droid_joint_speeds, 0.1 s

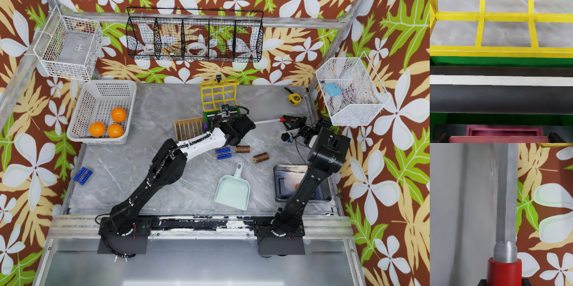R joints -28 127 66 29 -67 -114, 488 -385 69, 72 66 -20, 23 5 97, 24. L joints -53 145 127 -42 -48 -52, 448 -86 86, 79 17 -59, 20 -98 -3, 72. Camera -161 -26 981, 49 -2 -87, 0 -100 2

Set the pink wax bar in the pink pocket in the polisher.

[0.00, 0.00, 0.00, 0.00, 0.00, 0.00, 0.81, 0.01, 0.03, -0.05, 0.09, 0.01, 0.01, 0.28]
